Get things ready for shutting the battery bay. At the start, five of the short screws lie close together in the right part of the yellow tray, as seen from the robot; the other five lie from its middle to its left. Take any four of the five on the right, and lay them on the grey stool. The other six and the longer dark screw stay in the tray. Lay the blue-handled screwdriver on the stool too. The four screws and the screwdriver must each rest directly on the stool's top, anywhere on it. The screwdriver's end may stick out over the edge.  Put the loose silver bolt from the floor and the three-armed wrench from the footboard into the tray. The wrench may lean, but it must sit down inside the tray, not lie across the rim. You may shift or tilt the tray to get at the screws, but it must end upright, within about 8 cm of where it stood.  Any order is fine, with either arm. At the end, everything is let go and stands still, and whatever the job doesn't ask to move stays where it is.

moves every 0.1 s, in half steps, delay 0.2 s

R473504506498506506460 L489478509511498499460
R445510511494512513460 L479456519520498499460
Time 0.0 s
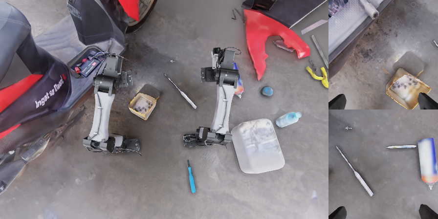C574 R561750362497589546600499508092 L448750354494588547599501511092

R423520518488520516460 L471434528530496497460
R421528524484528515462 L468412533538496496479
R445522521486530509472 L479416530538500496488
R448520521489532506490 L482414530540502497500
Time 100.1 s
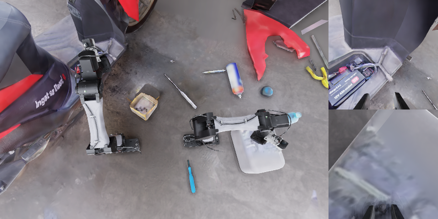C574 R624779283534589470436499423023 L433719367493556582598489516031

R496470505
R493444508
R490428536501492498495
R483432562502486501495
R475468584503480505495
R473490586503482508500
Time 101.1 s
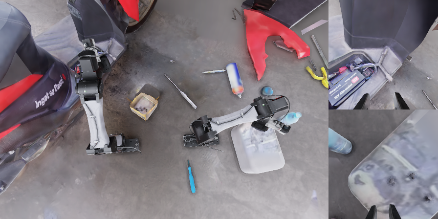C574 R623767301543588481449506414017 L433719367493556582598489516031

R475502568503486503500
R471502570503484503500
R473502564502486504500
R468502565502486504500
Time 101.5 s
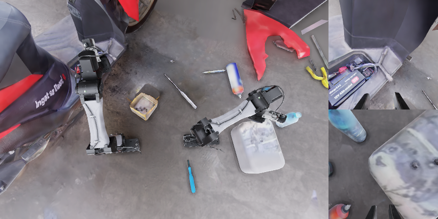C574 R619767314546588489460510409017 L433719367493556582598489516031

R464502566503486503500
R465502562502486504500
R460502561502486504500
R456502563502486504500
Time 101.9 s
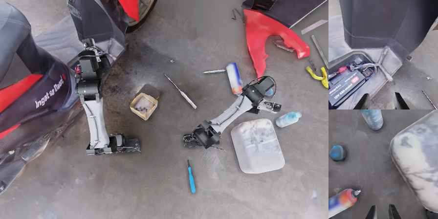C574 R614767325547588498470513405017 L433719367493556582598489516031

R457502558500486503500
R453502557499486504500
R450504557499486504500
R455504551497486503500
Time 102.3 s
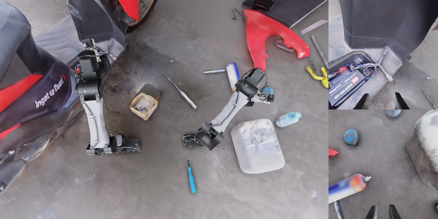C574 R608767335547588506480517403017 L433719367493556582598489516031

R451508550495486503500
R448508553492488503500
R452508549490488502500
R449510546489488501500
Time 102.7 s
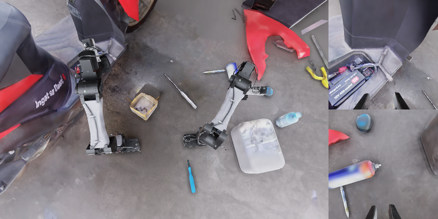C574 R599768346544589513491518402017 L433719367493556582598489516031

R449510540487488499500
R449508538487488499500
R446510538486488498500
R440514535484488497500
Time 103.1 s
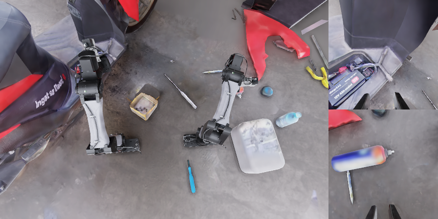C574 R590770356541590517501518402017 L433719367493556582598489516031

R440514533483488496500
R438516528481488494500
R438514526482490493500
R438514523482488490500
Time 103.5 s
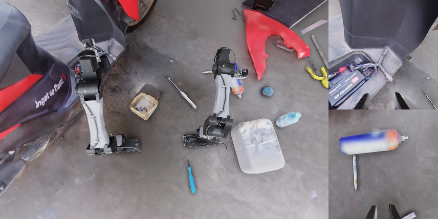C574 R579772364538591518511515402017 L433719367493556582598489516031

R435516520482488490500
R433518516481488489500
R432518515482488487500
R428518509483486486500
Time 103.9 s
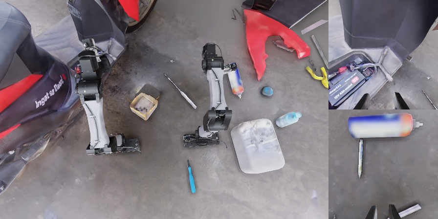C574 R567774370537591519521511403017 L433719367493556582598489516031

R429518505483486486500
R429518502485486484500
R429518499486486483500
R427520495485486481500
